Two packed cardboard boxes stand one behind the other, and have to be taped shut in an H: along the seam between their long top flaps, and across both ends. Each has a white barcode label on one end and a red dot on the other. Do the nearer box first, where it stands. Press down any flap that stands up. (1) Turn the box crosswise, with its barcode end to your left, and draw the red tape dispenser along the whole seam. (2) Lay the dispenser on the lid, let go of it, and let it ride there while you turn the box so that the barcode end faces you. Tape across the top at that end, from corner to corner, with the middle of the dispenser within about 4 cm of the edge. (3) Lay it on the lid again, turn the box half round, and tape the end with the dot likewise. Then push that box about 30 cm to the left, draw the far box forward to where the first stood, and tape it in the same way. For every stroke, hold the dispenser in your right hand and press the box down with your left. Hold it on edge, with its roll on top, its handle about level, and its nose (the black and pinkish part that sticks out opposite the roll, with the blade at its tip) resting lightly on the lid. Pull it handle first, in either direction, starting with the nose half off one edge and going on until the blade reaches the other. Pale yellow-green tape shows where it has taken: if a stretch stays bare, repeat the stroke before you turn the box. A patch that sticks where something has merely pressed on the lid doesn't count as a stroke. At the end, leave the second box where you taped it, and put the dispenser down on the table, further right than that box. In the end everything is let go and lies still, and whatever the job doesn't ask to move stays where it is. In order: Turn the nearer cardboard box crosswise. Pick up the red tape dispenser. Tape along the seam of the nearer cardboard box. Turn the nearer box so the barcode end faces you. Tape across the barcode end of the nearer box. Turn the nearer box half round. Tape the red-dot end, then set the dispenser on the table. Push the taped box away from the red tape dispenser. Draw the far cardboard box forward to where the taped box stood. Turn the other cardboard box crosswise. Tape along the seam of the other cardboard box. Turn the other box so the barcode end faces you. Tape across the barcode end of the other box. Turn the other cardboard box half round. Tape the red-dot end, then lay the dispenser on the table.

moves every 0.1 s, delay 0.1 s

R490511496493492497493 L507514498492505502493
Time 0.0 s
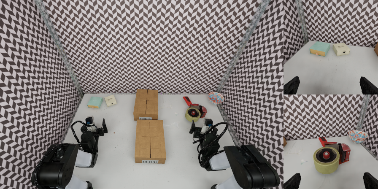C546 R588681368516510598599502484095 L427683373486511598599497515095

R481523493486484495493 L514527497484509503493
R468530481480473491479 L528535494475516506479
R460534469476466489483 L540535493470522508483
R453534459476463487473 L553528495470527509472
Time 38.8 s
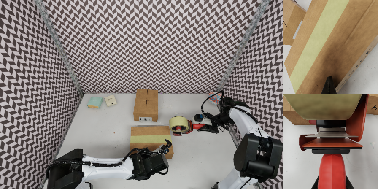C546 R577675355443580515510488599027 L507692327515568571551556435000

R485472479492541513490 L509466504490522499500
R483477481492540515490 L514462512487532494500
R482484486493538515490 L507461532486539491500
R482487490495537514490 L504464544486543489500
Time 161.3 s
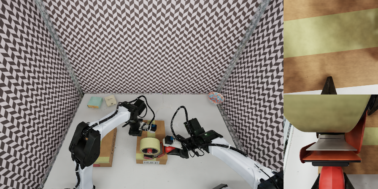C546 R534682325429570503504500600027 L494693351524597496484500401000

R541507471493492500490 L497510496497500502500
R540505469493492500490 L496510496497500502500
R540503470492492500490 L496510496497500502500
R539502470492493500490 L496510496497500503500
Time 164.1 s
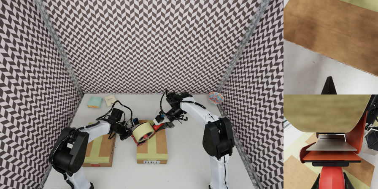C546 R515673351427558465449486585027 L483705360557579521534500406000

R505496475481501497490 L505488505503501496500
R505496477482501498490 L504490505503501497500
R505496479484501498490 L503491504503501498500
R504497482487501498490 L502492504503500499500
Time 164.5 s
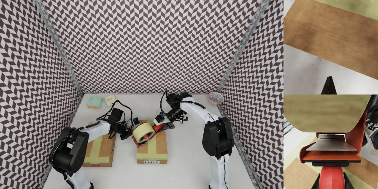C546 R515672348427556462449491585027 L484704360560577520533499406000

R504497485490500498490 L501493504
R504498488492500497490 L500493504
R503498492495500498490 L500494503
R502500495497500498490 L500495502
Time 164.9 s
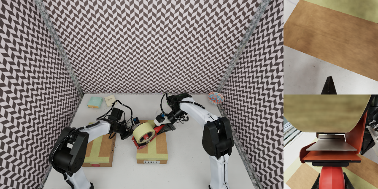C546 R516672345427553457449499586027 L485703361561577521533500405000

R501500498 L500497501
hold
hold
hold
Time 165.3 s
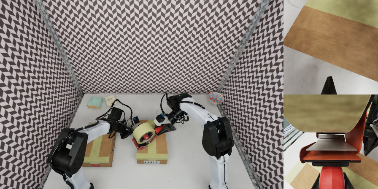C546 R516671344427553456449502586027 L485702361561576522533501406000

hold
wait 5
R500507503502500500490
R500513505503499500490
R500523505503499500490
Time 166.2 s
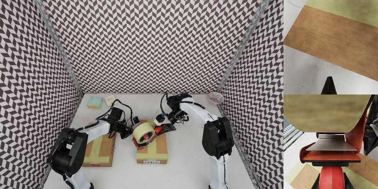C546 R516672344427553456449502586027 L485702361561576523533501406000

R499530505503499500490
R500535504
R499535504
R500530504502499500490
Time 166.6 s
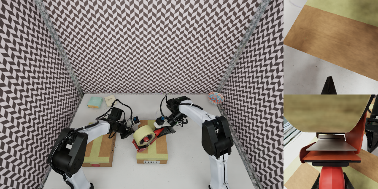C546 R516679344427553456449502586027 L485702361561576523533502406000

R500525504
R500519503
R500516501501499500490
R500511501501499499532
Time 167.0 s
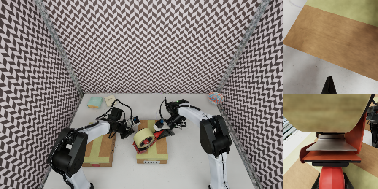C546 R516685344427553456449503586027 L485702361561576523533502406000

R501509501501499499532
R502508500501499499528
R507514499502497494500
R513510499502497492500
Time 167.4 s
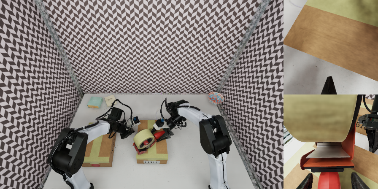C546 R514682344423547456451502587058 L485702361561576523533502406000

R517505500502496490500
R522494505504499490500
R527484511507502489500
R537472512511510487500
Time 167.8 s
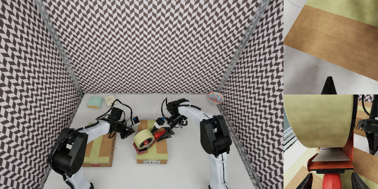C546 R516678344423545455452505588058 L485702361561576523533502406000

R542459512515517486500
R550458509521528485500
R555467510523536484500
R553502508522541485487
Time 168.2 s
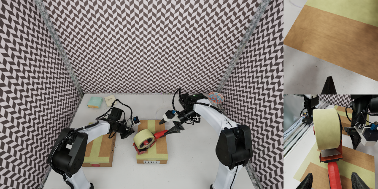C546 R526659344416549477470495595058 L485702361561576523533502406000

R547528514522543486487
R536561513517540487479
R528573518515538489486
R520578518510535490476
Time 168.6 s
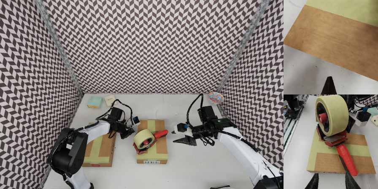C546 R537665333416554509503487599037 L485702361561576523533502406000

R515577516507533492482
R506565512500529492480
R502556510494526493489
R500537515495521492491
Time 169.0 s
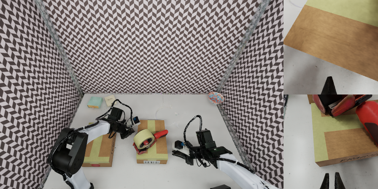C546 R538691323421559519522498598005 L485702361561576523533502406000

R502528517496516492500
R505518522502513491500
R508513523506511491500
R510510524509510491500
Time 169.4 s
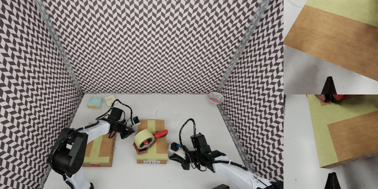C546 R536697321423562515528512595000 L485702361561576523533502406000

R511509524510509491500
R511510523510509491500
R511510523510509491500
R511509521509508491500
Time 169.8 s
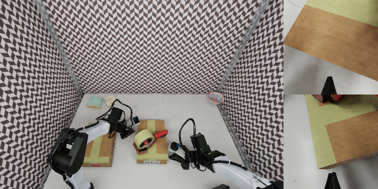C546 R536698322423562517530511595000 L485702361561576523533502406000

R509507519508507492500
R508505516507506493500
R507504512505505494500
R506504508503504495500
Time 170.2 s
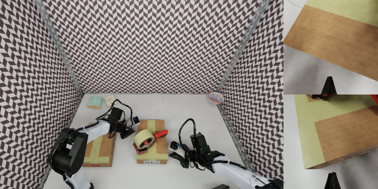C546 R537699325427564523534505594000 L485702361561576523533502406000

R504503504501503497500
R502502501
hold
hold
